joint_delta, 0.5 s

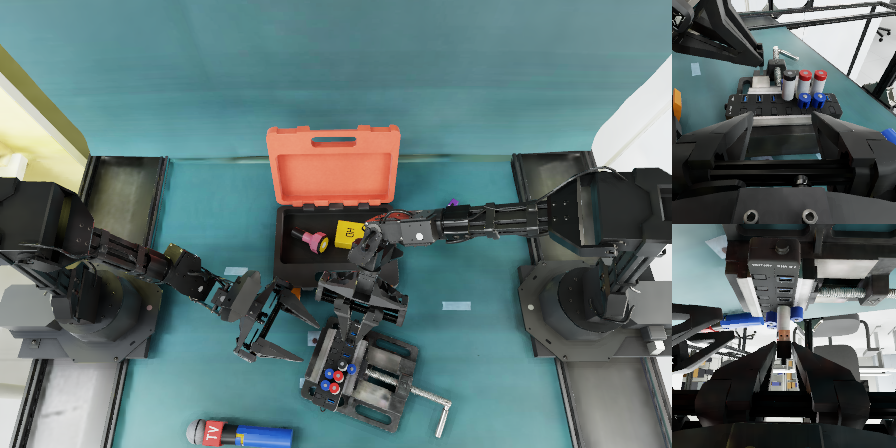R joints -10 17 12 51 65 74, -69 -21 128, -66 21 -72, -31 -95 1, 14. L joints 5 11 58 35 -58 -15, -71 61 96, -41 -87 -26, -91 42 4, 61. Camera -202 -7 873, 42 1 -91, 0 -100 -2

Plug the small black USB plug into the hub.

R490524527522474455486 L543576538465328585501
